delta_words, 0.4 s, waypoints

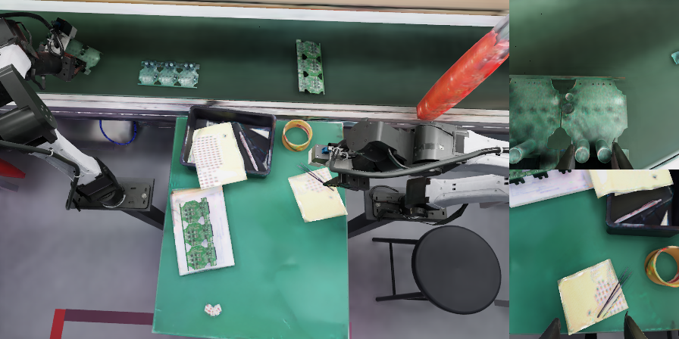R 170 760 221, -56 83 4, 7 0 100, 47. L -504 872 582, 28 79 55, 89 -1 -45, 26. Camera 962, 0 96 29, 100 0 0

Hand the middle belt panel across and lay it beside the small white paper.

R left 15 away 15 tipaway 0 open 1 L right 60 up 20 near 30 cw 5 tipleft 3 close 11
